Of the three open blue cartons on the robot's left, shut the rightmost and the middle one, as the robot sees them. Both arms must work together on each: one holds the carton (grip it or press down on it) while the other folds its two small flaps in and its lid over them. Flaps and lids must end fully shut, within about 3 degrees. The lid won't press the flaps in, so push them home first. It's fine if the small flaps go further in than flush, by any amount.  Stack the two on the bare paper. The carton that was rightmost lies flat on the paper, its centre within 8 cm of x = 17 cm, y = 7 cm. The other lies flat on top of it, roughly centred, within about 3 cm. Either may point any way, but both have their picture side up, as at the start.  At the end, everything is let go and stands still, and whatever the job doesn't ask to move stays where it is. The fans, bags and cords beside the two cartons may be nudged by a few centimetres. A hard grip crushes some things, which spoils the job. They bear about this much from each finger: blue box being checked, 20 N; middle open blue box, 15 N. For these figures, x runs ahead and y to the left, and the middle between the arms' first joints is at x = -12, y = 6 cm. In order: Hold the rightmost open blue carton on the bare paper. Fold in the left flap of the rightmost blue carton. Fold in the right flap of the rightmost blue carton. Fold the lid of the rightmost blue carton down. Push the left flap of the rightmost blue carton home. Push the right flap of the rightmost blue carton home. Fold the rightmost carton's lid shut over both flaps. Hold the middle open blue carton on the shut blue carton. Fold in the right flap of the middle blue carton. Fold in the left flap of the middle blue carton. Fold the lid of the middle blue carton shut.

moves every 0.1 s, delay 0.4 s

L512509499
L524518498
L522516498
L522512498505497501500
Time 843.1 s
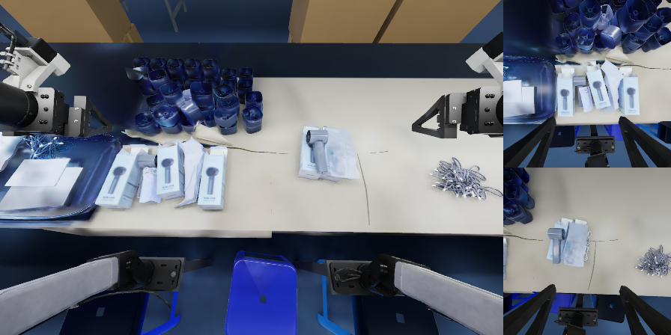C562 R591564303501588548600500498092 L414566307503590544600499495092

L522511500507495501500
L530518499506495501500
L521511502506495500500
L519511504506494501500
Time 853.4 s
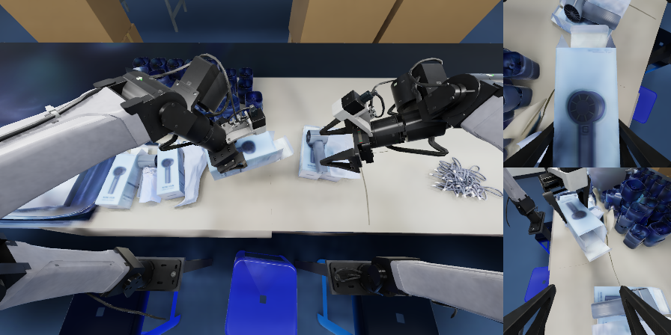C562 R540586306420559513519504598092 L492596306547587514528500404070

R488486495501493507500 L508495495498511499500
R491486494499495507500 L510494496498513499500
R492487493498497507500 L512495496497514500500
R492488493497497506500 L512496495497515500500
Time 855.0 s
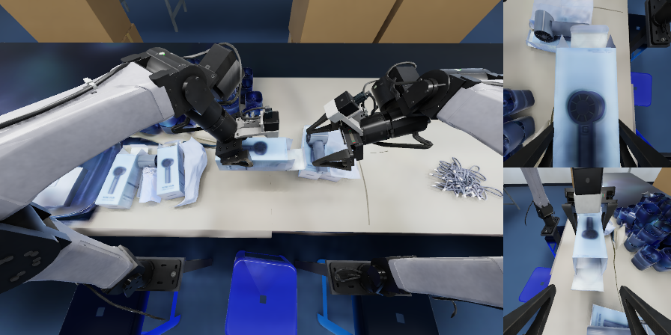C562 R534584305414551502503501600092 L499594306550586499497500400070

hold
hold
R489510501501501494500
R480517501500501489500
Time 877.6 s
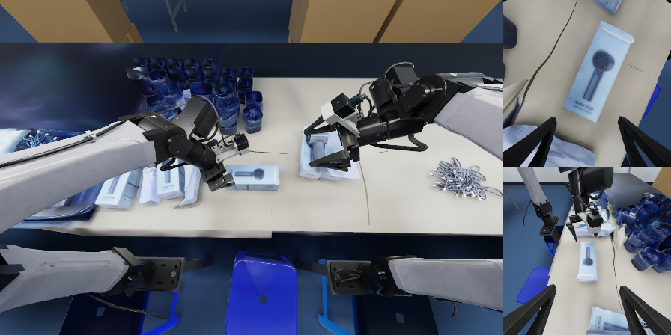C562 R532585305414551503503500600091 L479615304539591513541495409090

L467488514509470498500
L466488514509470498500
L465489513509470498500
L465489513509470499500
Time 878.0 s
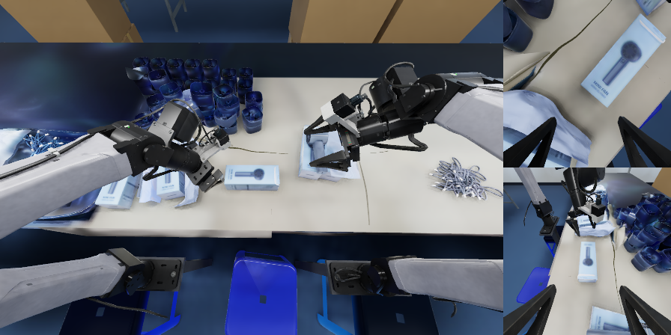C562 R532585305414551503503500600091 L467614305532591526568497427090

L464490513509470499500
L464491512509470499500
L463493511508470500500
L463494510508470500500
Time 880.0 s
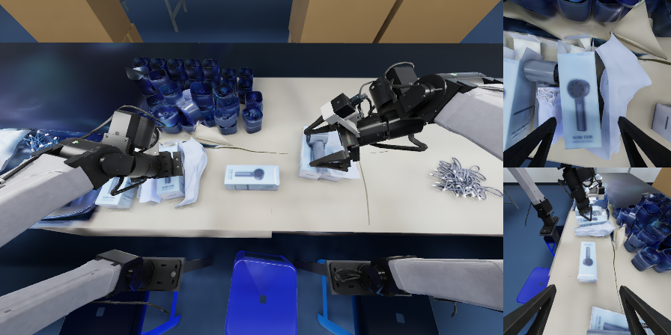C562 R532585305414551503503500600091 L432616309493590542599500517090

L494493508508497502500
L494493509508497502500
L495492508507498501500
L497492507506499501500
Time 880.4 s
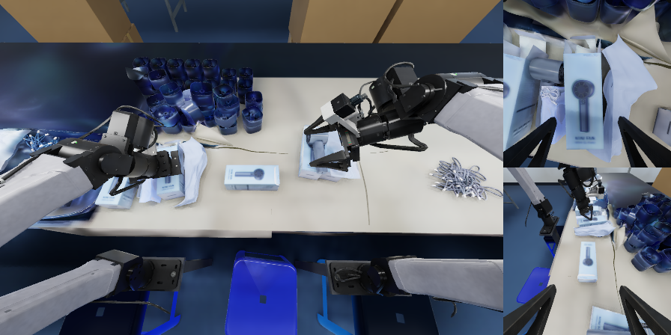C562 R532585305414551503503500600091 L431616309492590542598500520090

L499495504504499501500
L500499502
hold
hold
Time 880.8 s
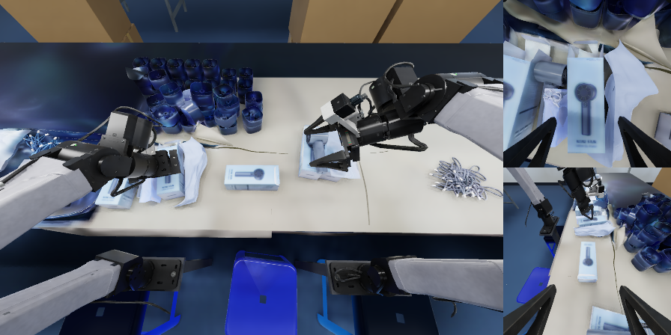C562 R532585305414551503503500600091 L429615310490588546598500522090

L502501499
hold
L499512501
L497522504
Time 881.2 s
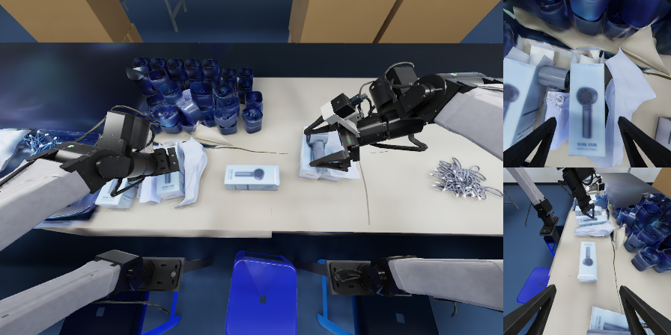C562 R532585305414551503503500600091 L429614311488587549597500523090

L497521504
L499521505499502499495
L500518506500502499495
L501520505
L502519504499503499500
L503514504500503499500
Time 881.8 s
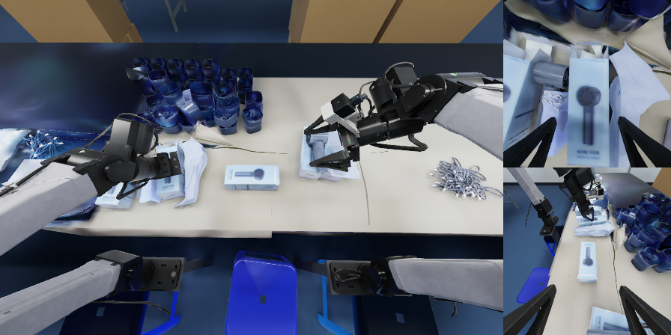C562 R532585305414551503503500600091 L428620311488587548597500524088

L503512504500503499500
L503511503499503499500
L503513502499503499500
L503514501498503500500
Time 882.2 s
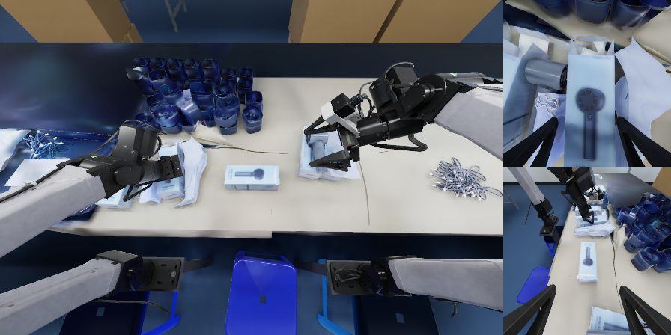C562 R532585305414551503503500600091 L427625312488587548597500525086

L503513501498503500500
L503510501498503500495
L502508501499503499495
L502507500498503499495
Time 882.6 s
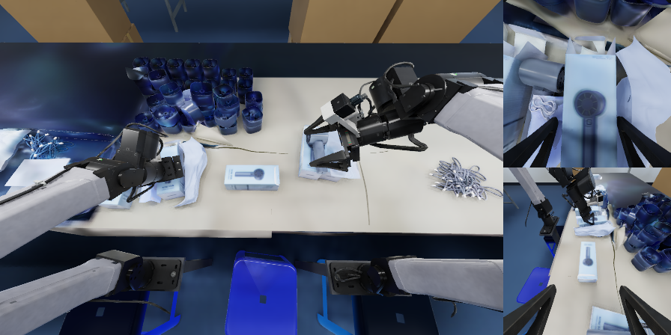C562 R532585305414551503503500600091 L428627312488586549597500525086

L502507500498503500495
L502506500498503500495
L502506499498503500495
L502506499497503500495
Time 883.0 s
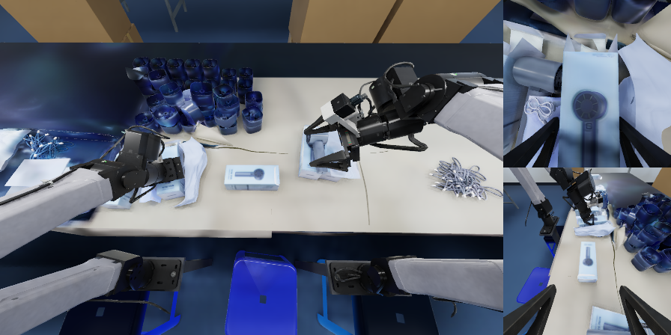C562 R532585305414551503503500600091 L428628312488586550597499525080

L502506498497503500495
L502505499497503500500
L502502500
L502502500
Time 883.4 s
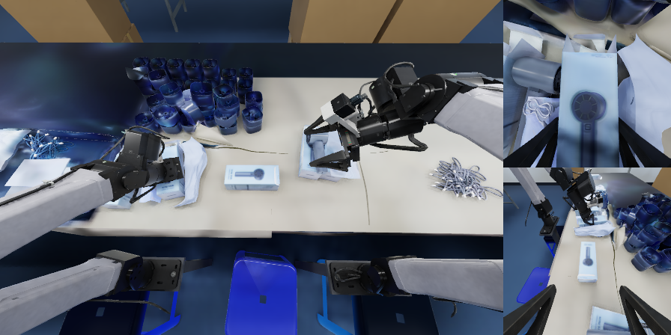C562 R532585305414551503503500600091 L428629313488586550597499524073

L502502499
L502501499499500499495
L502501499499500499495
L502501499499500499495
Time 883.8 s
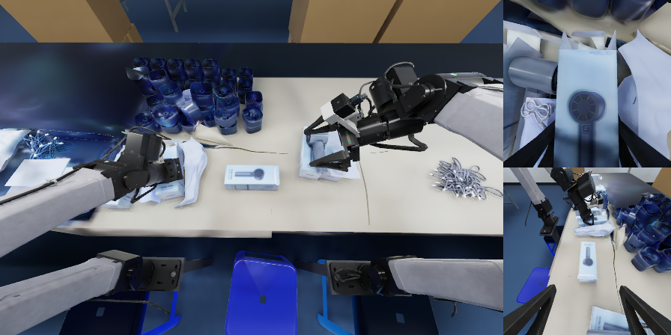C562 R532585305414551503503500600091 L428629313488586549597501523071

L501501499499500499508
hold
L502501499
L502501499
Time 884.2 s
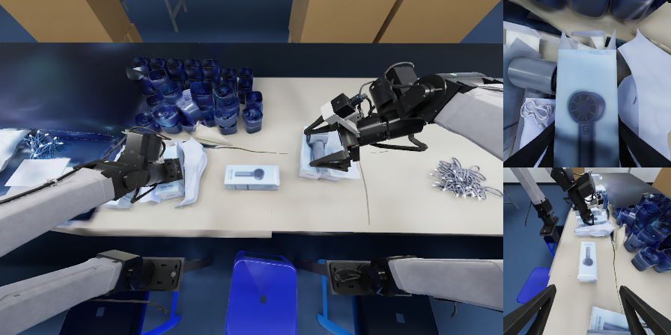C562 R532585305414551503503500600091 L428630313488586549597501522070

L501501499
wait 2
L501501499
hold
L502501499
L504492489
L506482479
L506461475
L506441476
L512433482500504499500
L518435484500509500500
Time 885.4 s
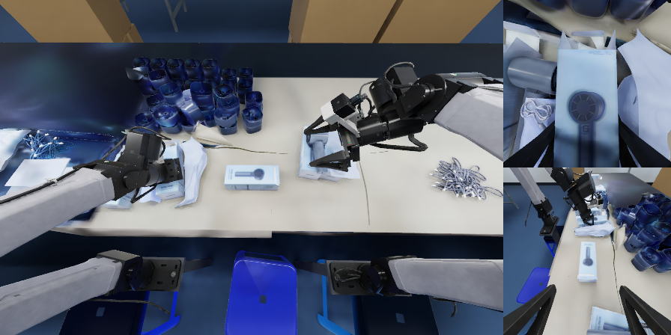C562 R532585305414551503503500600091 L428629312488587548598501522070

L524457483497516501500
L528474483496522502500
L530485487497525502500
L532486492499527501500
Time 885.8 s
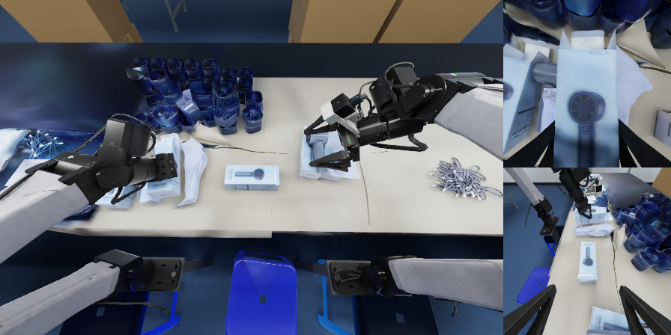C562 R532585305414551503503500600091 L432610309493585552599498517070

L534484497501528501500
L536483500502528500500
L538484500502529500500
L538484500502529500500
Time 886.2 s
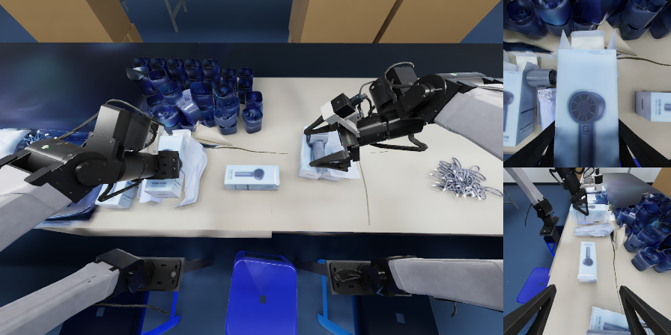C562 R532585305414551503503500600091 L441606305503587548600499494070

L538483501502529499500
L539483501503530499500
L539483500503530499500
L540483499503530499500
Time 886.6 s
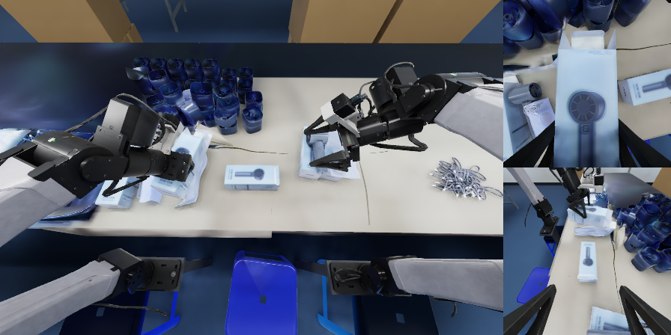C562 R532585305414551503503500600091 L451604306516588545594500467070

L540482499503530498500
L539482498502530498500
L538483496501530498500
L538484495501531499500
